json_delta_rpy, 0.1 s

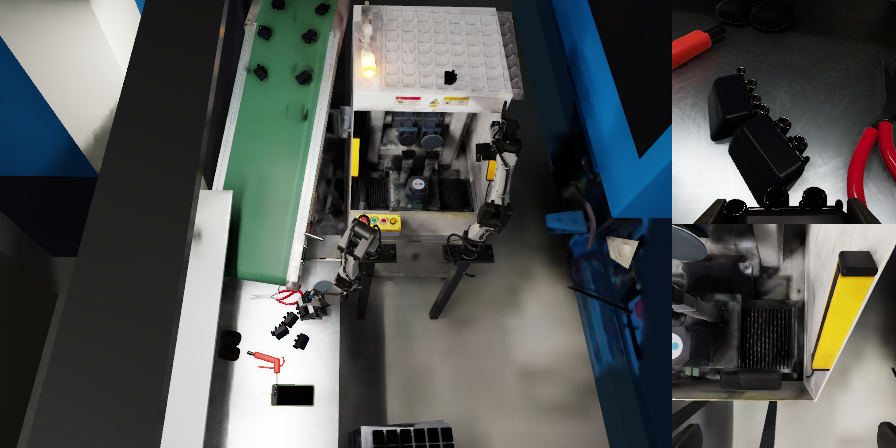R 279 -247 321, 48 -1 -88, 1 -100 2, 94. L -254 479 34, -26 87 -42, 95 30 3, 63. Camera -903 368 1954, 47 -1 -88, 0 -100 1

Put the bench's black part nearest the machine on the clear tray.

{"left": {"position": {"x": 0.1, "y": -0.2, "z": -0.5}, "rotation": {"roll": -0.1, "pitch": -0.1, "yaw": 0.0}, "grip": 0.54}}
